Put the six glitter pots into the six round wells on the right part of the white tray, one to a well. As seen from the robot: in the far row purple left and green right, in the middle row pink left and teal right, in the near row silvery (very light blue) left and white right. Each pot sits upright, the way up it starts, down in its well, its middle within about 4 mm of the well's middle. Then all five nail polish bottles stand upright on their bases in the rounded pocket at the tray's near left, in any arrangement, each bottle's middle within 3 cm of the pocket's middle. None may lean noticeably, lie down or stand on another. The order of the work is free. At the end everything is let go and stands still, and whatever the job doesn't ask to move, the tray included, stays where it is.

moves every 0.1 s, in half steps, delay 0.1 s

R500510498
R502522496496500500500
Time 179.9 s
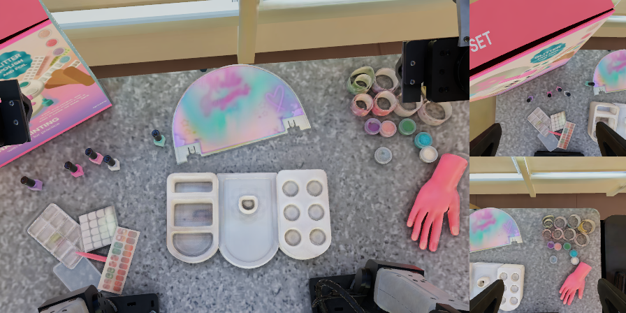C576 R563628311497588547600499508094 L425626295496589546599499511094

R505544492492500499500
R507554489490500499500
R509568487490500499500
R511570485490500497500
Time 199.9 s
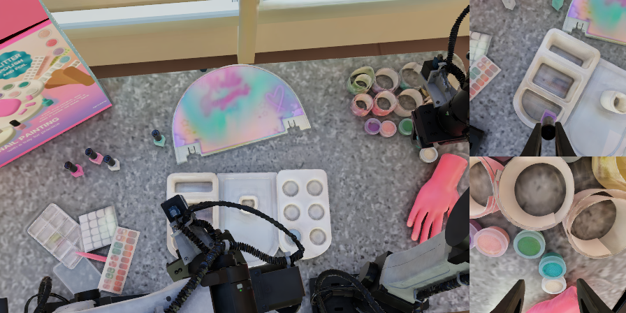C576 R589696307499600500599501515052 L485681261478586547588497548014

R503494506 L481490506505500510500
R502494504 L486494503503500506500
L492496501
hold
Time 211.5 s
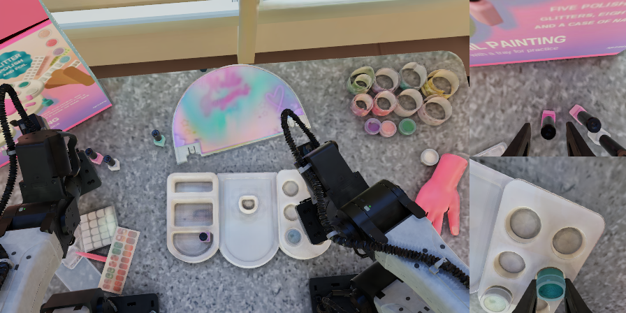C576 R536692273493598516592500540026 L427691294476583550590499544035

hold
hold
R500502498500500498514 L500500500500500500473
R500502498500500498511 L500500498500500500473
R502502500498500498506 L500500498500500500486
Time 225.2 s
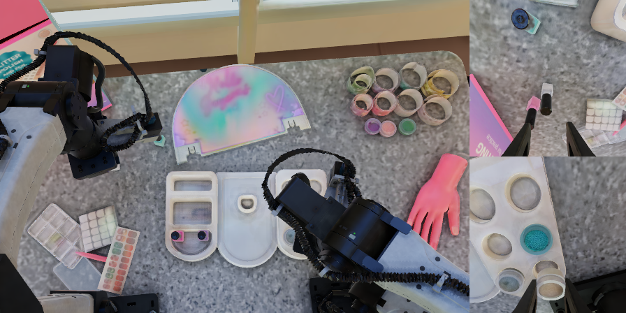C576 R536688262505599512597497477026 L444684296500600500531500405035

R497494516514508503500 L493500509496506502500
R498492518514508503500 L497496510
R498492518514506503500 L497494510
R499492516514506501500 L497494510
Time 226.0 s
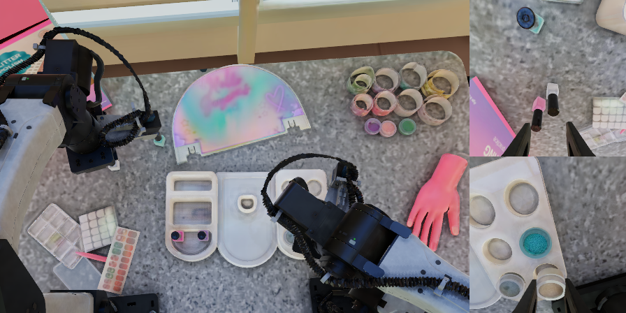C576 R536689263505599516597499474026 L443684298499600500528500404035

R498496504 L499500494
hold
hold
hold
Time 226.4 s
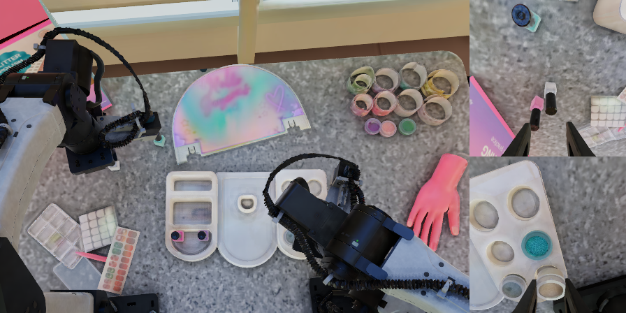C576 R536688264505598518596500473026 L443684297499600498528499404035

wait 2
R496506496 L502504500502504500500
R493510491 L502508500502506500500
R495514492 L502512498500510500500
R499516492 L502518498500510500500
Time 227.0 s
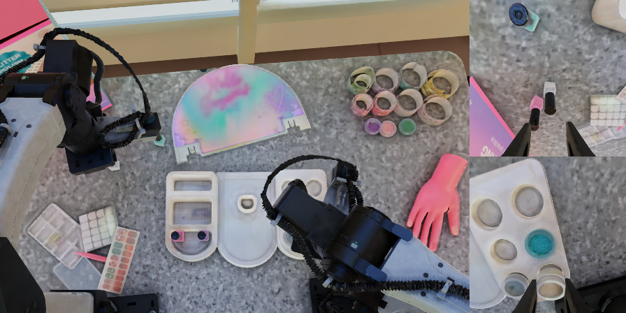C576 R535688264504598519597501474026 L443684297499600498526498404035

R503516492 L502524498502510500500
R503514492 L502528498502508500500
R503512492 L504526496
R505512492 L504528498
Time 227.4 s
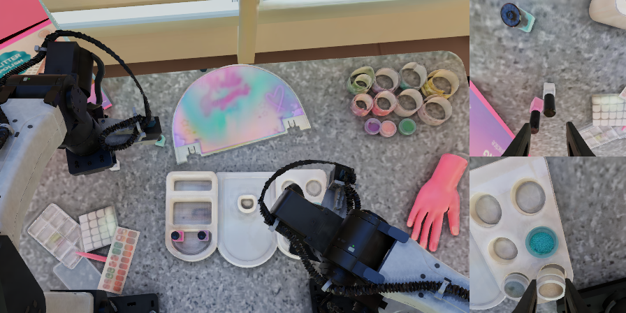C576 R534689263503598519597502474026 L443685297499600498522498403035

R505512492 L504530500
R505514492 L504532498
R505514492 L504530498
R505512494 L504528498
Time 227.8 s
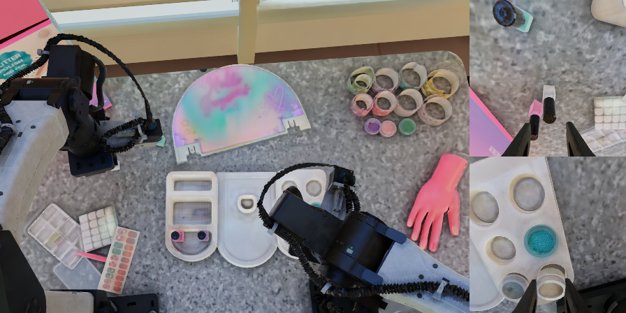C576 R534690263503598518596502474026 L443687297499600498522498402035

R504510496 L504526500
R502510496 L504522500
R502508496 L504520498
R502508496 L504518498
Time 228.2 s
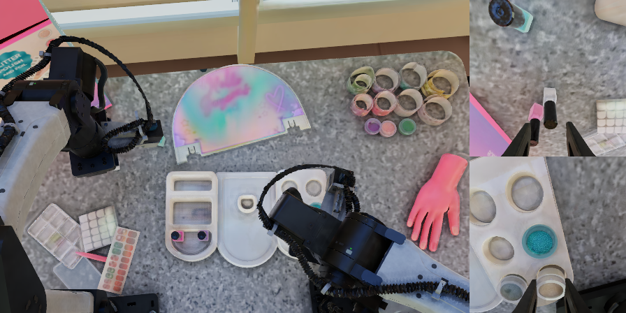C576 R534691263504598519596501474026 L443689297499600498522499402035

R502506498 L502516496
R502504498 L502516496
L504512496
L502508500
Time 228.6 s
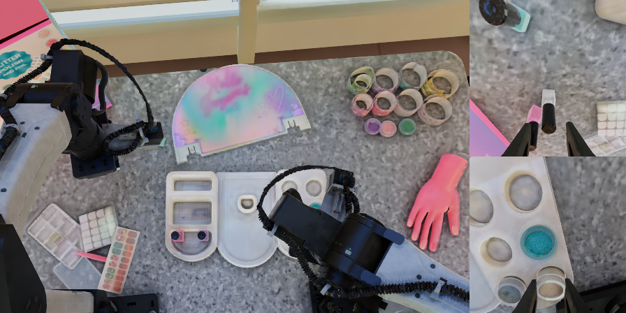C576 R534692262504598519596501474026 L443690297499600498522498402035

L502504502
hold
hold
hold
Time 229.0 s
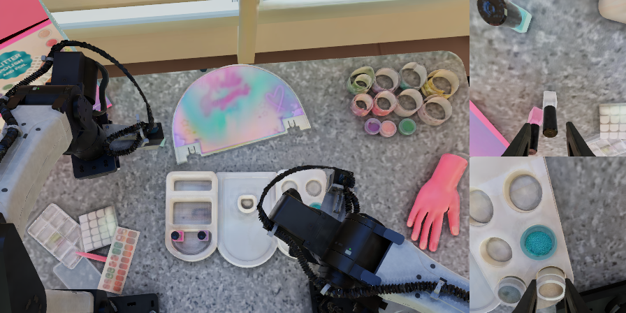C576 R534692262504598519596501474026 L443691297499600499522499402035

hold
R500500498498500498514 L500500498498500500473
R500500498498500498511 L500500498498500500473
R500500498498500500506 L500500498498500500486
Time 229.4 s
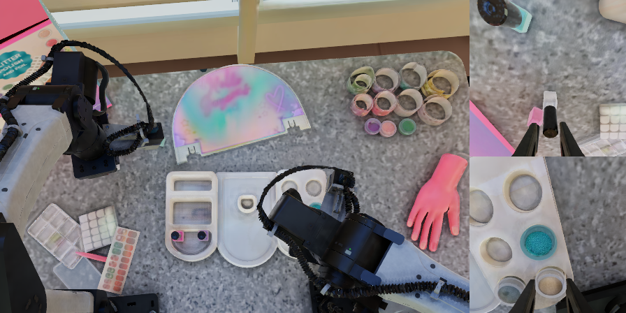C576 R534692262504598519596501474034 L443691297499600499522499402018

hold
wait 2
R500490498 L500486498498502500505
R500482500 L500474498
R503468506 L502448496
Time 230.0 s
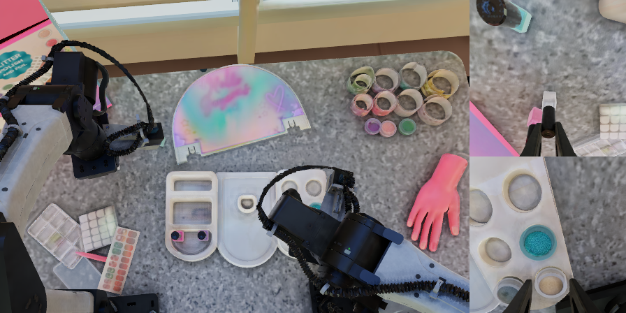C576 R535692262504598518596501474037 L443691297499600499521499402014

R505456512498502500500 L504424496
R510454527498504502500 L513404489502504500500
R519460532496502502500 L520394476
R523470532494500499500 L525394466
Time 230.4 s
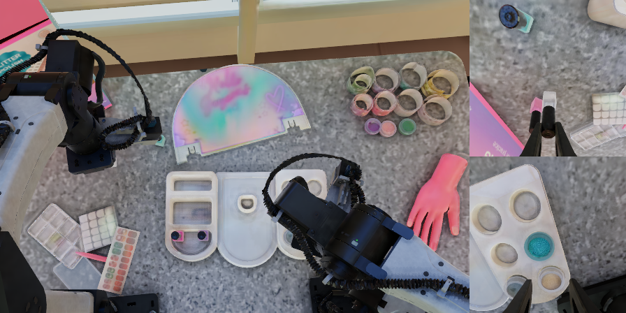C576 R536687266504598519595502469037 L443683297499600497520498402014

R529474535494494499500 L534402455502504500500
R533478541494494501500 L541412443
R538478546494494503500 L548418436
R523480536498490504500 L533432449500496500500
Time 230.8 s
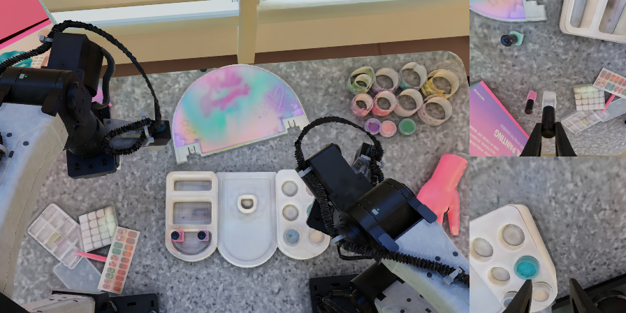C576 R543685272507599515592500461037 L449671292498600498515498401014

R523480540499488506500 L535442447502496498500
R526484544499490506500 L541450441
R539482558501496508500 L554448431504498498500
R523482552503492506500 L541456443
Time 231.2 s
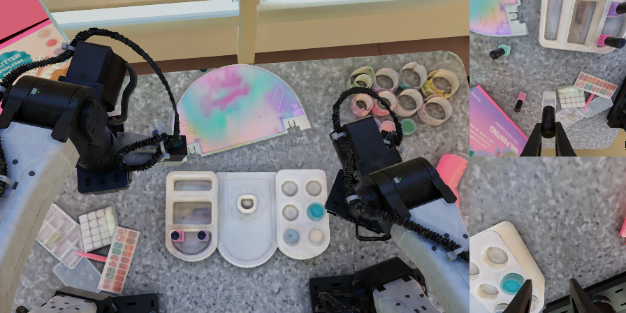C576 R550685276507599509591497459037 L456665284498600498512498401014

R521482560505492507509 L540466439502492498500
R524482566507494507509 L544474438500492500500
R535484577505500508505 L555474427500494498500
R524484564509496507500 L535480441500492498500
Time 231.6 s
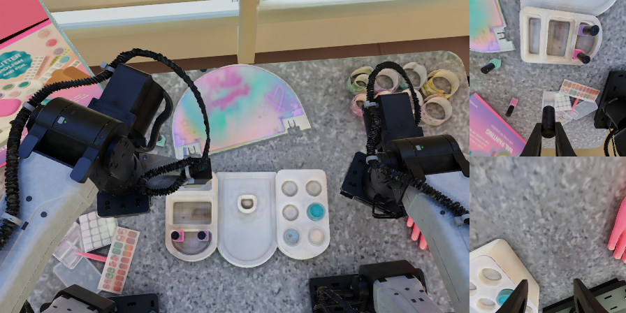C576 R556685282506600505590496456045 L465661276498600498509499400014

R526486567509496507508 L531488441500488498500
R534486571507498507508 L538494435500488500500
R541486578505502507500 L542498429500492500500
R547490584506504505500 L538512437500492498500
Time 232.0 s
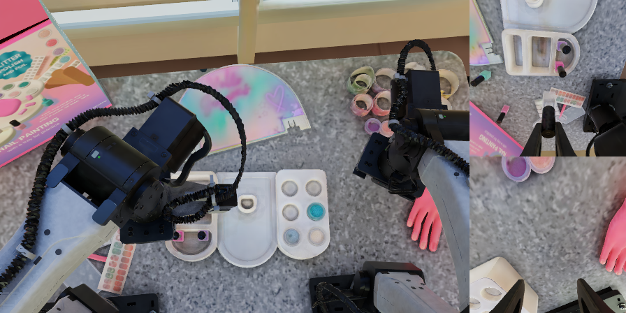C576 R562685289505600502588497453053 L473660268498600498506498400014

R549492587508504505500 L529526446502488498500
R545492578506502505500 L526530458502488496500
R547496580506502505500 L524536478507488493500
R549498581506502505500 L518540498509488491500
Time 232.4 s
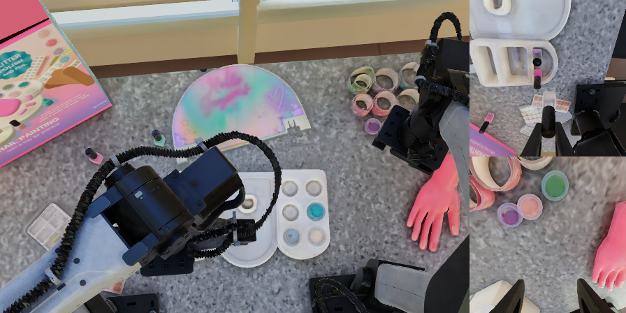C576 R570685299504600500585497448053 L477665258494600495506495400014

R547502576506504505500 L514542503509490489500
R542506568506504503500 L515536507509492489500
R533508557506502503500 L517528510509494487500
R528508551506502503500 L517520510509496487500
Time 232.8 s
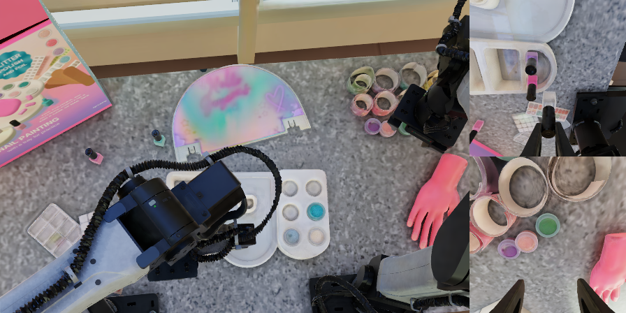C576 R577687308503600498583497444053 L477673257493600495509495401014

R526508546508500503500 L515516507509496489500
R521504540508500503500 L515510507509496489500
R515504535508500503500 L514508505507496489500
R511506531508500503500 L512508505507498491500
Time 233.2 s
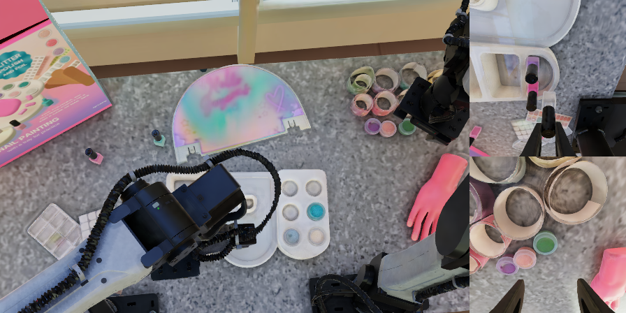C576 R581690311502600497582497443053 L478677257494600496509496401014

R509508529508500503500 L512508503507498491500
R509510529508500503500 L512508505507498491500
R509512529506500503500 L512508505507498491500
R510512527506500503500 L512506505507498491500
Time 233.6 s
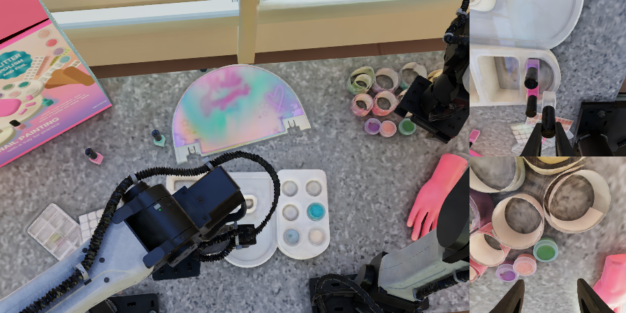C576 R581692312502600497582497442053 L478679258495600496509496400014

R508506525508500503500 L512502503507498493500
R508498525508500501500 L510498503505498492500
R506496523508500501500 L510496503505498492500
R504496520508498503500 L508496503505496492500
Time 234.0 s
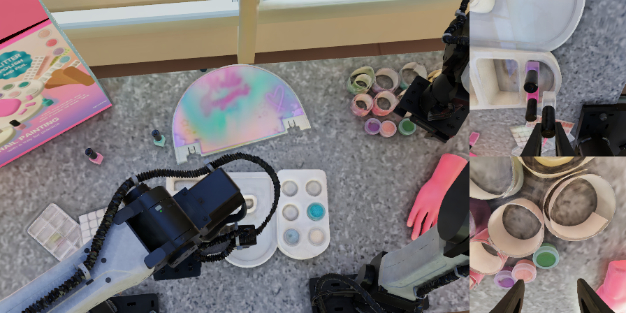C576 R582694313501600497581497442053 L478680258495600496509497400014

R504496520508498503500 L508496503505496492500
R504496518506498503500 L508496503505496492500
R505496514 L506496503505498494500
R501498508 L504498500
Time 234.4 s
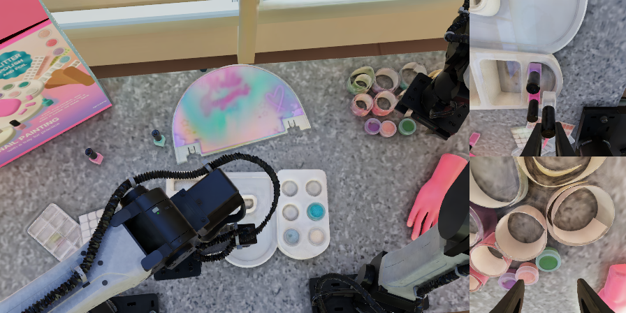C576 R582693315501600499581499442053 L479680258498600498510498401014

hold
hold
hold
hold
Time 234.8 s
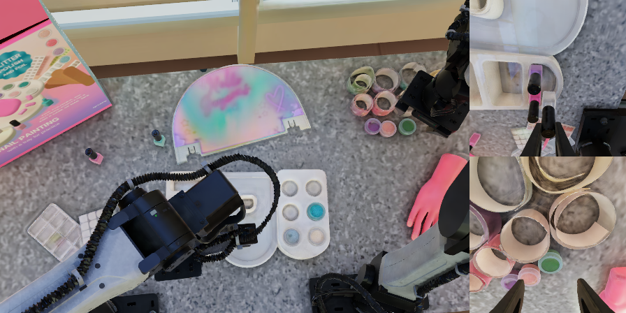C576 R582693316500600500582500443053 L479680258499600499510499401014

R500506498 L505502494
R500512498 L507506491
R500516498 L506514497
R500520496 L503520508
R499522494 L503522514
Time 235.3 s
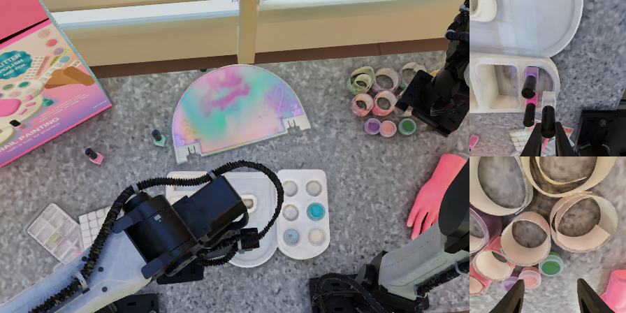C576 R583694317500600501582500443053 L480681257499600499509499400014

R499526490 L505526516
R497528486 L502524518
R495530484 L500520522
R493530483 L500514526
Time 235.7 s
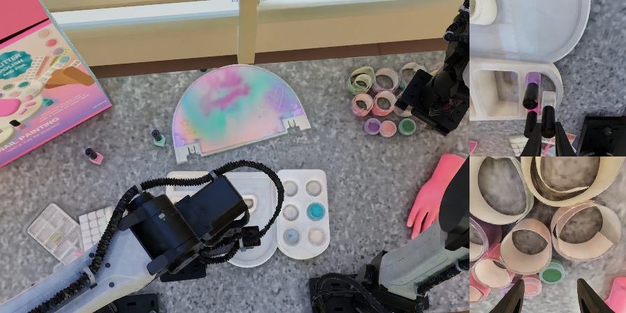C576 R583695318501600502582500443053 L480684258499600500510500401014

R493528483 L500510526
R493526483 L500508524
R493524483 L500506524
R493526483 L502502524
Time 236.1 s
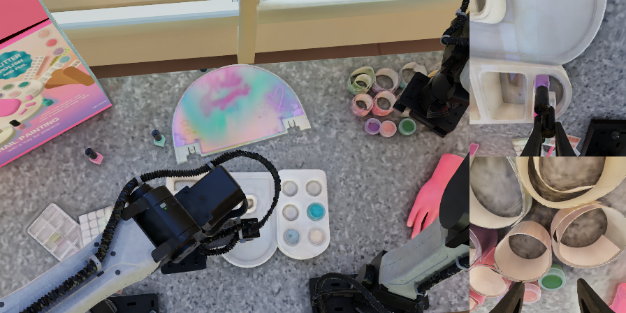C576 R583697318501600502582500443053 L480685261499600499511499401014

R493526483 L502504520
R494526481 L505504516
R494522481 L505502514
R494518481 L503502512
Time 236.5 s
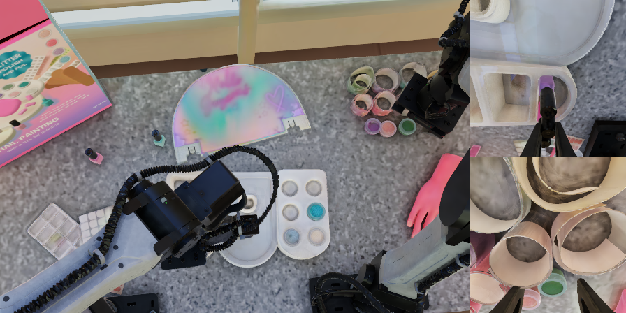C576 R583699318501600502582500443053 L480686262499600499511499401014

R493516483 L501502512
R494516481 L501502510
R494516481 L501502510
R494516481 L501500508
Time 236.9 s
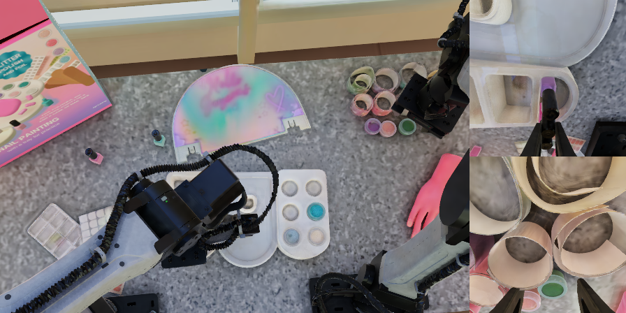C576 R583700318501600502582501443053 L480686262499600499510499401014

R493512483 L503496508
R497506492 L503498506
R498502496 L504498504
L502498502
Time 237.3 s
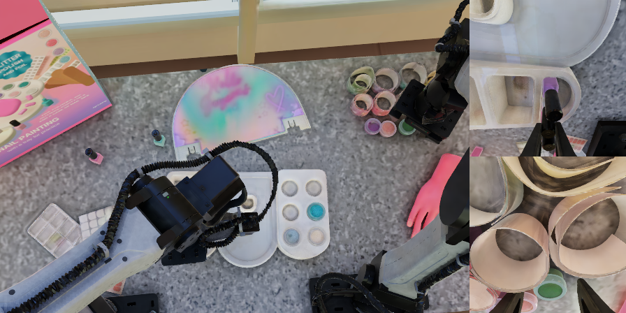C576 R583701316500600500582500443053 L480687263498600499510499400014

hold
L502498502
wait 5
R500500500500502498468 L500498500500500500514
R500500500500502498468 L500498500500500500506
R502498500500502498483
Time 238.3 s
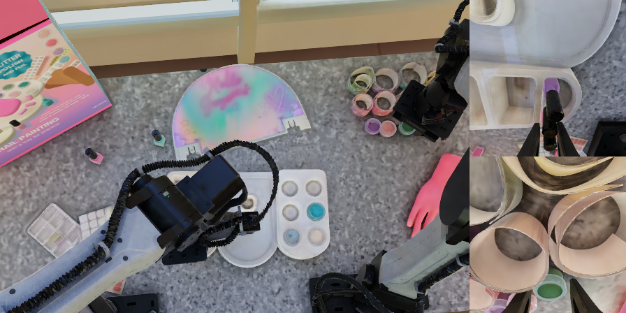C576 R583701315500600500582500443032 L480686264499600499510499400020

R502498502500502500495
R502498502500502500495
R500498502500500500495
R500498502500500500505
R500492502 L496498496498500500512
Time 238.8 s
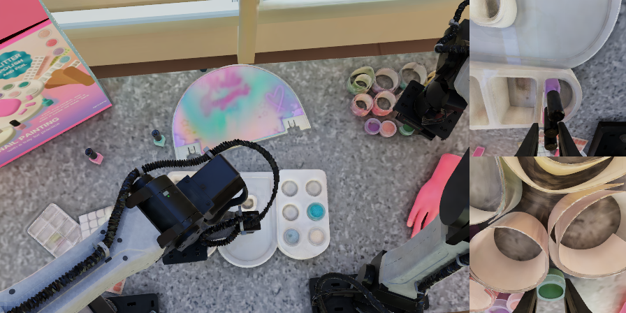C576 R583702315500600500582500443026 L481686264499600499510499400020

R502486502 L495494492498500500512
R500474500502496500500 L495486490498500500507
R498462500502492500500 L495480490
R490446495504484498500 L495468490
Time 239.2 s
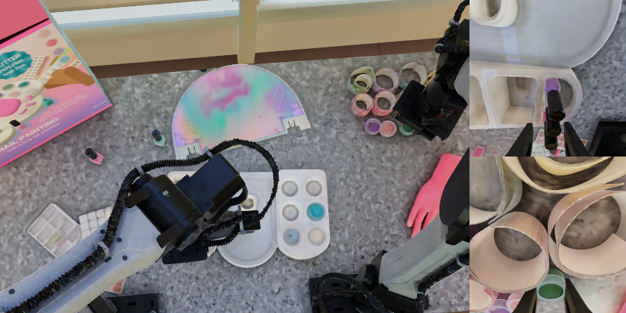C576 R582701315500600500582500443026 L480686264499600499510499400031

R485430493506480499500 L495462490
R471418487510472499500 L480456498502492498500
R456418478510466499500 L465456509503482494500
R443430469508460499500 L444464523507472489500
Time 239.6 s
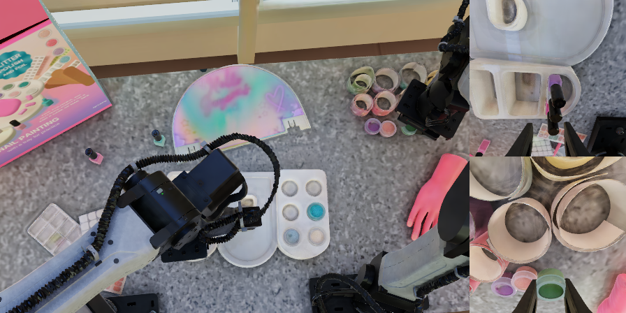C576 R581695314501600502585500448026 L480681265501600501512501401031

R434446454504458498500 L433474532509466485500
R431462446502458500500 L433486534510464483500
R433470444502458500500 L437498529508466481500
R436474448504460500500 L448510525508468481500
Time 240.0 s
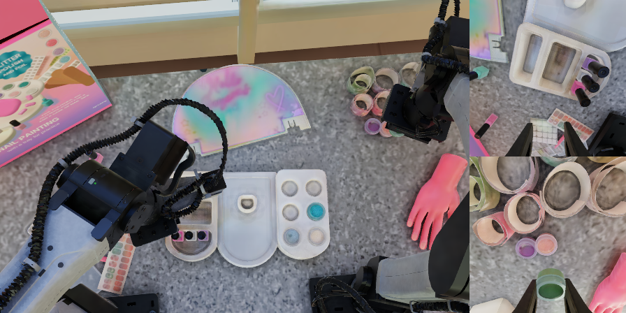C576 R571688309501600506593501464026 L469675273507599510535507407031

R436476452506460501500 L455512528510470477500
R434478452506460501500 L461510535514470475500
R434480454506460501500 L462508541518468474500
R434484452506460501500 L466508543521468472506
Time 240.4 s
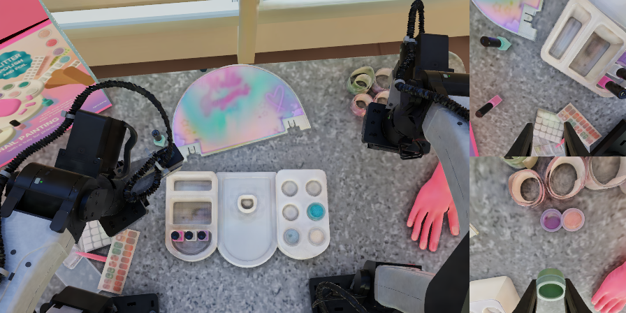C576 R561685302501600509598501482026 L458676279511598517556508418031

R436486452506460501500 L468506545521468472506
R436490450506460501500 L468506549523468472500
R436490450506462501500 L467506553523468472500
R432494448508462501500 L465510555523466472500
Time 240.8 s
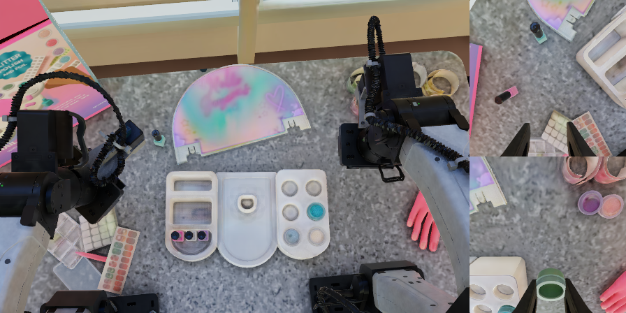C576 R551684296499599512600501502026 L448676285515595528574508433036

R434496448506464499500 L465512555523468472500
R455496462506476499500 L482512543518478478500
R468500473506486499500 L486514541516480477500
R480502480504492498500 L488514539516482479500
